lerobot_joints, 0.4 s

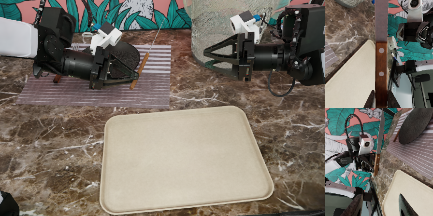R joints 11 85 38 25 -63 47, 318 -99 196, 26 95 -18, 32 -26 -91, 46. L joints -16 98 57 -20 67 -5, 308 78 161, -2 -94 -33, -44 -29 85, 14. Camera -129 32 551, 66 -3 -75, -6 -100 -1
{"right_j1.pos": 10.7, "right_j2.pos": 85.1, "right_j3.pos": 37.6, "right_j4.pos": 24.6, "right_j5.pos": -63.1, "right_j6.pos": 46.7, "right_grip.pos": 51, "left_j1.pos": -16.5, "left_j2.pos": 97.8, "left_j3.pos": 57.4, "left_j4.pos": -20.3, "left_j5.pos": 67.1, "left_j6.pos": -4.9, "left_grip.pos": 16}

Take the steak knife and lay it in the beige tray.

{"right_j1.pos": 14.5, "right_j2.pos": 94.0, "right_j3.pos": 37.3, "right_j4.pos": 50.6, "right_j5.pos": -68.3, "right_j6.pos": 66.6, "right_grip.pos": 51, "left_j1.pos": -21.7, "left_j2.pos": 92.7, "left_j3.pos": 37.8, "left_j4.pos": 38.1, "left_j5.pos": 66.5, "left_j6.pos": -54.8, "left_grip.pos": 0}
